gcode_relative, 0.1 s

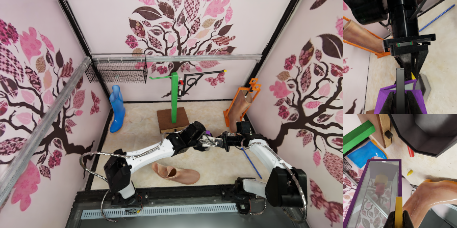R 246 -175 180, 26 85 -46, -67 -19 -72, 8. L 221 -134 259, 35 -77 -53, -79 7 -62, 18. Camera -137 84 911, 64 -3 -77, -4 -100 0

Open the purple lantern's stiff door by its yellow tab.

T1 G91 G1 X7.8 Y-5.7 Z1.8 A-3.5 B-3.1 C3.9 S0.0
T2 G91 G1 X0.0 Y0.0 Z0.0 A0.0 B0.0 C0.0 S0.0
